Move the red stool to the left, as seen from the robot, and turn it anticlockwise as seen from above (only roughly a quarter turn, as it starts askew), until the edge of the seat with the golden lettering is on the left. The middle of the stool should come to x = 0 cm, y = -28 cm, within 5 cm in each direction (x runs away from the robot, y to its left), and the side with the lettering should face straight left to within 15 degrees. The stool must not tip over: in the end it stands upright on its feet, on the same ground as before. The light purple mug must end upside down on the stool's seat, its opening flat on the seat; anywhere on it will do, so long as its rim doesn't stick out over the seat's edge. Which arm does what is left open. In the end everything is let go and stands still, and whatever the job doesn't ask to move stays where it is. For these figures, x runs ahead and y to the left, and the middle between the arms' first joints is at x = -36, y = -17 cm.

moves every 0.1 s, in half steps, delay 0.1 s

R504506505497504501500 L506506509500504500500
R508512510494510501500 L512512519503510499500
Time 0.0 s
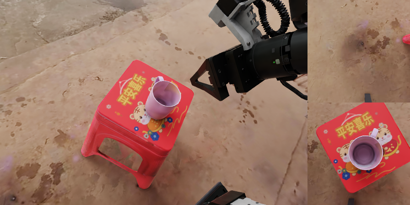C557 R548564310473588540581498558094 L435565231473588538582501557094

R518526520488520504500 L522524540504520498500
R526542530484530507500 L535532562507530500500
R521538527484528507500 L532522558509530501500
R518538528485528509500 L534520566513532501500
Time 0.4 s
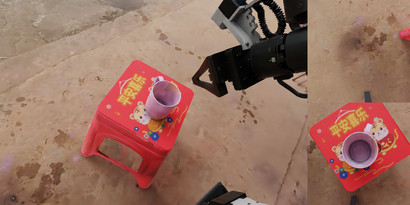C557 R552568313477590538586501550094 L438571235478590538586500551094

R519536530484532511500 L536518572516536501500
R520534529484530511500 L536518567516534501500
R519540530483532513500 L540520572517536499500
R519542530483532513500 L541524577517538499500
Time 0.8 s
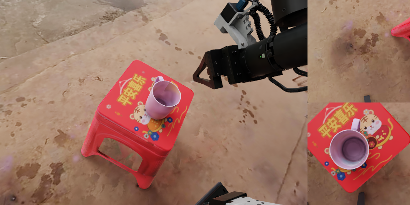C557 R556573317480592534593506536094 L443576243484589543593498538094

R516536527484530511500 L539520574515536498500
R519538530483532513500 L541526577514538497500
R519542530480534513500 L542530580515540495500
R519538526483532513500 L540528572514538497500
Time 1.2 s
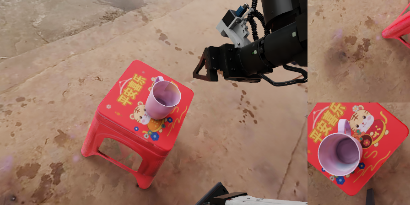C557 R561579322482594529597512519094 L449581253493587549598496520094

R519542526481532512500 L544528574515538495500
R519542526481534512500 L545528580517540496500
R517538525483530513500 L545524572515538495500
R521542527481534512500 L546530573515540495500
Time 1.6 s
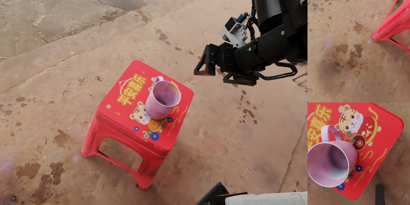C557 R566586327483596524599517502094 L454587263503586552600495504094

R520542529481536512500 L549530577515542495500
R517536525484532511500 L547526569515538495500
R520536529483534513500 L549528573513540494500
R520532532483536513500 L552528575516542493500
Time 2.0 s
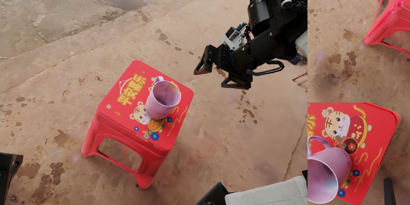C557 R569592330484597518597519487094 L459592271511584553599494490094

R518526528485532512500 L548524567513538494500
R519528530484534511500 L552522572516540493500
R520530532484536511500 L551516577518542494500
R520526529486532510500 L548506574519538495500
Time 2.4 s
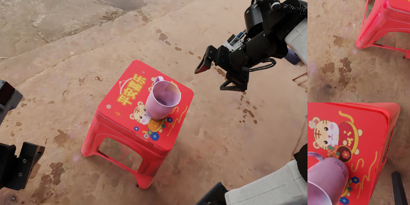C557 R574598336483598513592520468094 L465601280522583550596491472094

R521532527484534511500 L550506578520540494500
R521532527481536512500 L552508579520542494500
R518526528484532511500 L549504573519540493500
R520536524481534512500 L552514572519542493500
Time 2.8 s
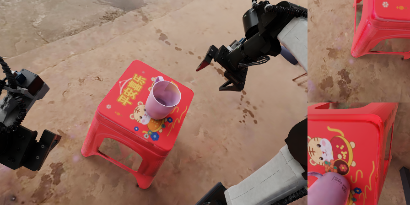C557 R578604340482598510586521454094 L469605288530582549591492459094

R520542522478538512500 L555520571517544492500
R514534518481534512500 L548514563517540492500
R514546516477536511500 L549526558515542491500
R510554514474538512500 L550536552515546491500
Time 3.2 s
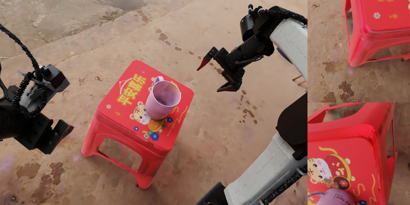C557 R582610345480598505577519439094 L474612298539579546582492444094

R508544510478532512500 L544526544515540491500
R510552506475534513500 L548538539514542490500
R511556509474538512500 L548542539515546488500
R506544509479532511500 L542528538514540490500
